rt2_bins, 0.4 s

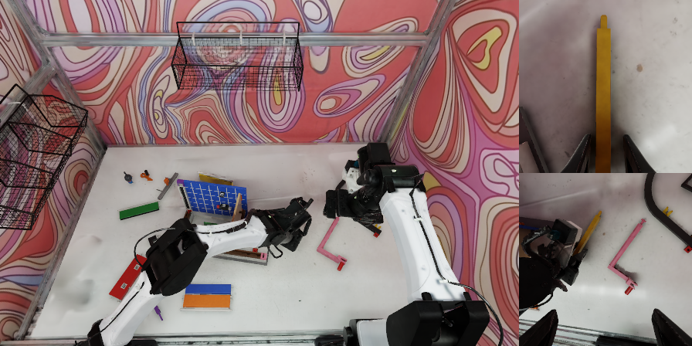R 277 -278 222, 29 18 -94, -2 -98 -19, 85. L 327 -161 14, 41 -28 -87, -57 -82 0, 28. Camera -120 -59 872, 64 -1 -77, -1 -100 0

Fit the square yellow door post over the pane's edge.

0 128 128 128 128 128 128 0 128 128 128 127 129 127 255
